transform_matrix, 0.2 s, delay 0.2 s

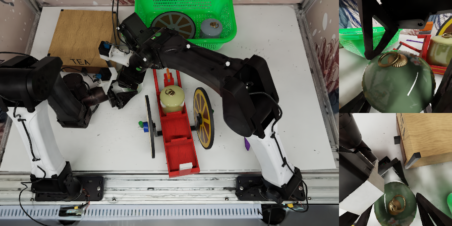R 360 146 91, 10 56 -82, 97 -23 -4, 80. L 354 146 32, 47 -87 -17, -88 -48 2, 79. Camera -1 0 700, 34 0 -94, 0 -100 0
right matrix: 0.206 0.973 0.101 0.360 0.796 -0.227 0.561 0.146 0.569 -0.035 -0.821 0.091; gripper: 0.080
left matrix: 0.099 -0.879 0.466 0.354 -0.144 -0.476 -0.867 0.146 0.985 0.019 -0.174 0.032; gripper: 0.079

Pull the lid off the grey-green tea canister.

right matrix: 0.179 0.977 0.111 0.362 0.782 -0.210 0.587 0.150 0.598 -0.018 -0.802 0.117; gripper: 0.068
left matrix: 0.120 -0.867 0.484 0.356 -0.150 -0.498 -0.854 0.150 0.981 0.030 -0.190 0.027; gripper: 0.072
